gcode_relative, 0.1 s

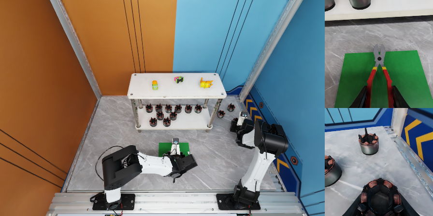R 473 -449 20, 88 -21 -44, -23 -97 1, 50. L 236 0 54, 77 -2 -64, -4 -100 -2, 38. Camera -133 65 874, 66 0 -76, 0 -100 0

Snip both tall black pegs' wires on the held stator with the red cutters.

T1 G91 G1 X0.0 Y0.0 Z0.0 A0.0 B0.0 C0.0 S8.0
T2 G91 G1 X1.4 Y2.4 Z7.5 A0.1 B0.1 C-4.7 S45.4
